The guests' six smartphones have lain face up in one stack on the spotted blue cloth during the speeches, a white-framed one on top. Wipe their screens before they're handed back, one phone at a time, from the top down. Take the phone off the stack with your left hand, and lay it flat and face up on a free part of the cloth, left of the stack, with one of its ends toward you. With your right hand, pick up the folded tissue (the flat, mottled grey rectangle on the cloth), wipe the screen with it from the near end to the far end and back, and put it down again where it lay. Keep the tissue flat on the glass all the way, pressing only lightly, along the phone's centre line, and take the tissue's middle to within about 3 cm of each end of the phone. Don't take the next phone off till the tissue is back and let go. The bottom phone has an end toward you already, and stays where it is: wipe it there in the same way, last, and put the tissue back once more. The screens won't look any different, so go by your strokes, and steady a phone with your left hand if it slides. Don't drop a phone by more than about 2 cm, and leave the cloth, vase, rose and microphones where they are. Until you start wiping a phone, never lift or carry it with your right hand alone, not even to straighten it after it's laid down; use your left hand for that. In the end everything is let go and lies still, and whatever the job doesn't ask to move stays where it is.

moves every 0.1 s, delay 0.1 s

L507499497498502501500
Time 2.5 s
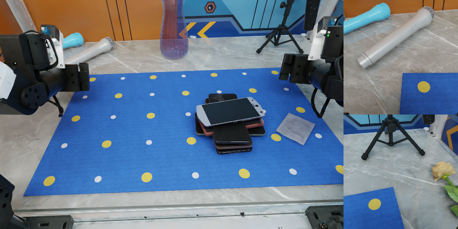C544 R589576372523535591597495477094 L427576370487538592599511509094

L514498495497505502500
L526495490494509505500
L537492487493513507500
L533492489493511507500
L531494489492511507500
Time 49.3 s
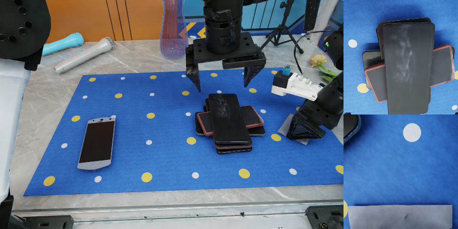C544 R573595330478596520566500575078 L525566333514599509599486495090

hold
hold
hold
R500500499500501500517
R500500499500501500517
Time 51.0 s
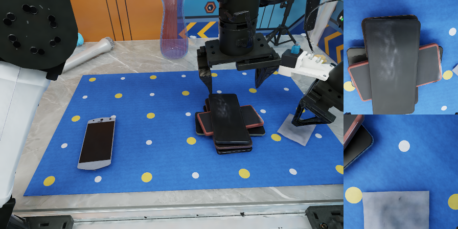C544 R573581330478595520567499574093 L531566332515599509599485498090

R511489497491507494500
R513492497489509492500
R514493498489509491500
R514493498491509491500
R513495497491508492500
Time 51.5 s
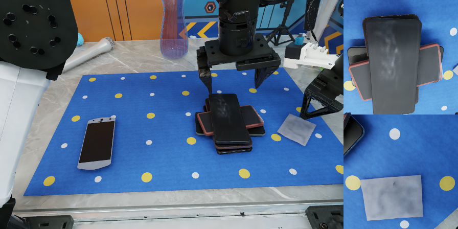C544 R577578331486598514573501568093 L531566332515599509599485499090

R512495498492508492500
R512495499492508492500
R511495499493507493500
R508496500495504495500
R505497500496503496500
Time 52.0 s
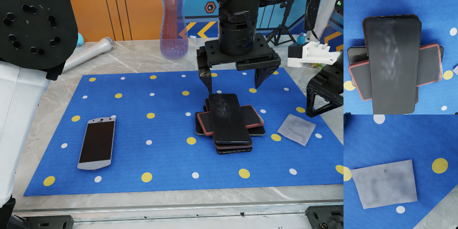C544 R580577330494600507578501562093 L531566332515599509599485499090

R504497500498502497500
R503497501498501497500
R503497502
R502497502
hold
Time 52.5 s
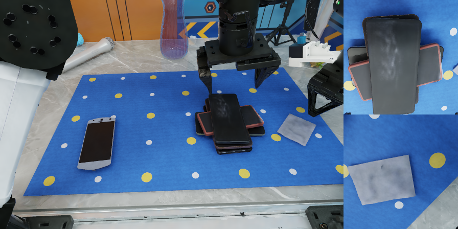C544 R581576330496600505579500561093 L531566332515599509599485499090

hold
hold
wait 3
L500508500499501502500
L500516500497501505500
L500529501495502508500
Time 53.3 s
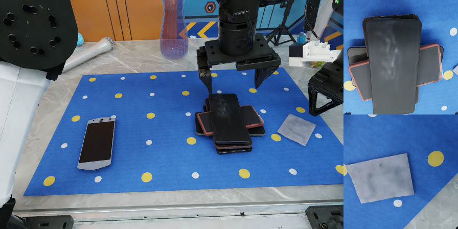C544 R581576330497600504579500561093 L531567332513599508599487499090

L500536501494502510500
L498535500494503510500
L498527500495503509500
L498519500496503507500
L498515501497502505500
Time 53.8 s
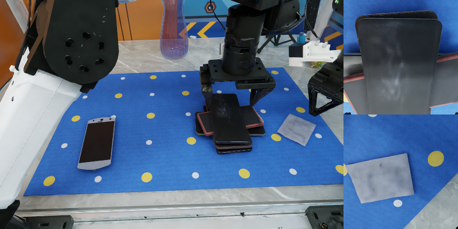C544 R581576330497600504579500561093 L532579332504600502600497498090

L497514500497502505500
L497511500498502504500
L498510500498502503500
L497510500
L498512500
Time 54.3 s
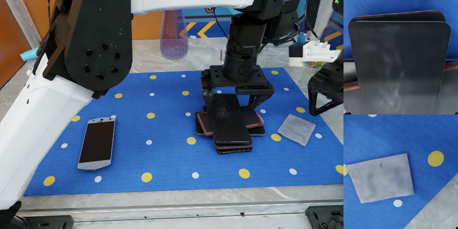C544 R581576330497600504579500561093 L531582332501600500600499497090

L498515500
L498516499
L498513500
L499510501
L500508501
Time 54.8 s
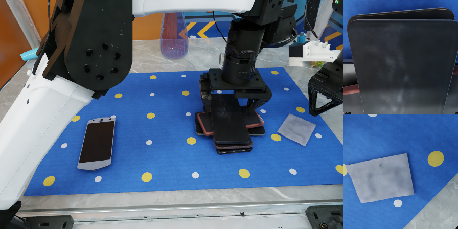C544 R581576330497600504579500561093 L531584332499600499600501497090

L499508500
L499508500
L499508500
L499506500
L499503500
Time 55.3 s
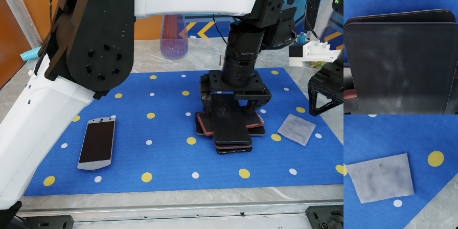C544 R581576330497600504579500561093 L531585332499600499600501496090

hold
hold
hold
L500499499500499499473
L500499499500499499473
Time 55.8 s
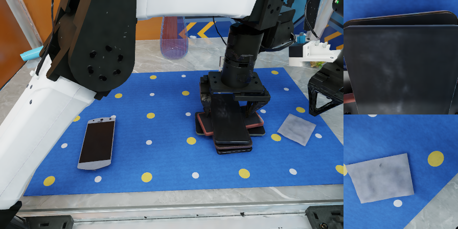C544 R581576330497600504579500561093 L531586332499600499600501495078

L501498500500499499485
L500497499500500499491
L500497499500500500491
L500497499500500500491
L500485499
L500474500
L490465496
L479462492501499499490
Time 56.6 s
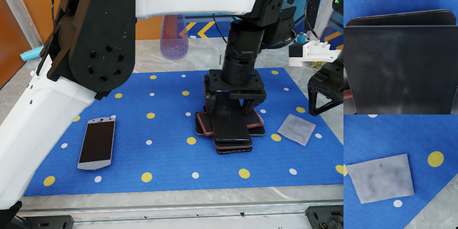C544 R581576330497600505579500561093 L530582332499600499600501495073

L474469490
L469470489
L469474491503498495490
L462481489503498496490
L477484495503499495490
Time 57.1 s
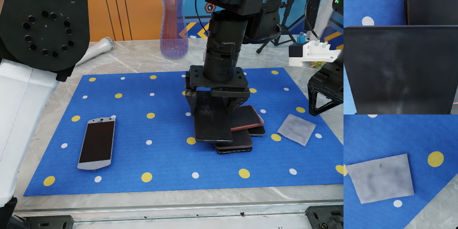C544 R581576330497600505579500561093 L513578325493600495600507498073

R495504500499497499500 L482485497504499493490
R490507500497493497500 L479488496504500493490
R486510499495491496500 L469490491504500494490
R492508499496493496500 L478486495504500494490
R495508500497494495500 L480486496505500494490
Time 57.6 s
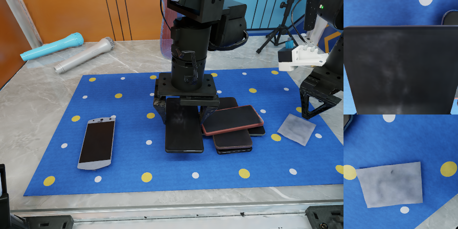C544 R576579330498600500573502569093 L501579320494600495600506500073

R496510500497494494500 L478489495504500494490
R493513500496492493500 L468492491503500496490
R497511500497494494500 L476490495503500496490
R500513500499497496500 L478490496504500495490
R503516500500500497500 L475493494504500495490
